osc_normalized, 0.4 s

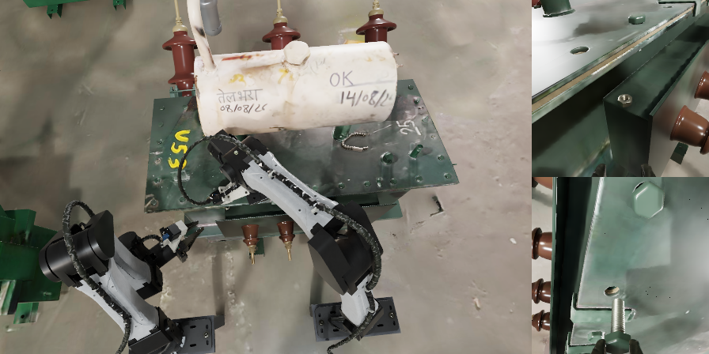R 339 -26 55, 16 -16 -97, 96 26 11, 15. L 275 165 -46, 59 -78 -22, -80 -59 -6, 22. Camera 58 -22 803, 38 -2 -92, -10 -100 -1

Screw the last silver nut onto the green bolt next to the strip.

[-0.001, 0.002, -0.003, -0.002, -0.004, 0.001, 1.00, 0.000, 0.000, 0.000, 0.000, 0.000, 0.000, 0.52]
